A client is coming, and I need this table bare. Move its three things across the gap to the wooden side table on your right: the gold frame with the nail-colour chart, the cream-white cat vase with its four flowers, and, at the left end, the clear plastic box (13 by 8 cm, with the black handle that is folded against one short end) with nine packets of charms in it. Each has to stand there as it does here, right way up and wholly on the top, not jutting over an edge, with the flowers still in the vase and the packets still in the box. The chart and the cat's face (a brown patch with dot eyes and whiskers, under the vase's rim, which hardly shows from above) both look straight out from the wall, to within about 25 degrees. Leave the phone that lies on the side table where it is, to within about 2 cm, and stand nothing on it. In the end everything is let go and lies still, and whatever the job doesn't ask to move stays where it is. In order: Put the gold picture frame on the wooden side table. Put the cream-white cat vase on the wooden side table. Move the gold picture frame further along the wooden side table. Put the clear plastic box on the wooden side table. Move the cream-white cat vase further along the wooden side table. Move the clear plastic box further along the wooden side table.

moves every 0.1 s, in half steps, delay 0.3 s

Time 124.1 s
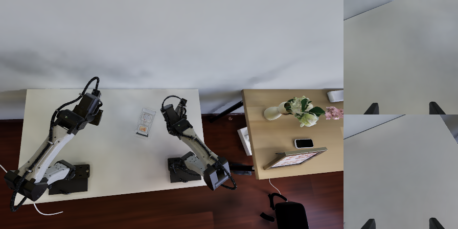C571 R561753323519583553595498469050 L461737312514592538596497472049

R420480438498506504500
R437480446499506502500
R461482459500508500500
R471484467501506498500
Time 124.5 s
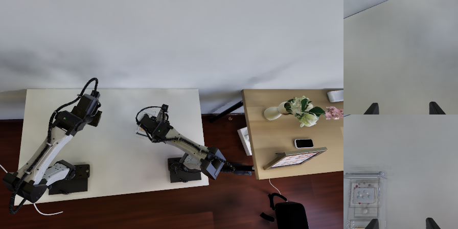C571 R536752311511586549597501477045 L460737310515591538595497470049

R491486481502506496500 L500500504
R505486489502506496500 L503500503
R513484495502506496500 L503500503
R514484498502504496500 L503498503
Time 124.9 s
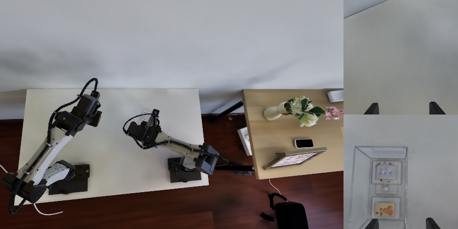C571 R528752306509587549597503477045 L460737310515591538595497470049

R512484497
R512484499
R510486498
R507488499
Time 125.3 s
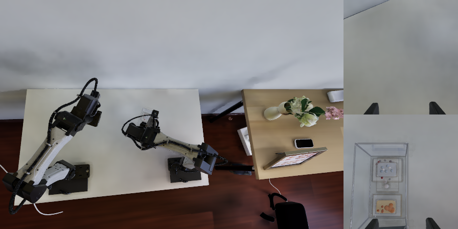C571 R528752305510587548597502476045 L460737310515591538595497470049

R506492501
R502492501
R501494503
R499494502
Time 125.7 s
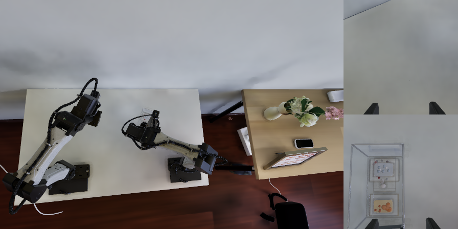C571 R529751305512587548597501475045 L460737311515591538595497470049

R499496502
R497496501
R497496501
hold
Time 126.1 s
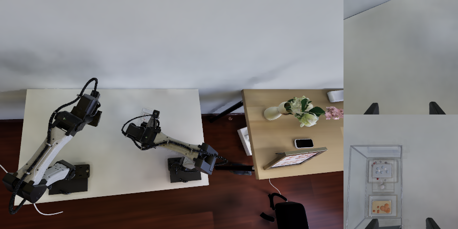C571 R529751305513587548597500475045 L460737311515591538595497470049

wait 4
R502522510
R506546520
R510574531
R516598538
R511594535
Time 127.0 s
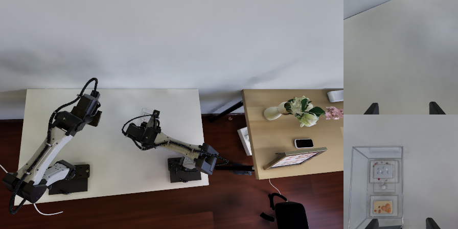C571 R529750305511586549597502475045 L460737311515591538595497470049

R501588531
R497574523
R497564516
R500550511
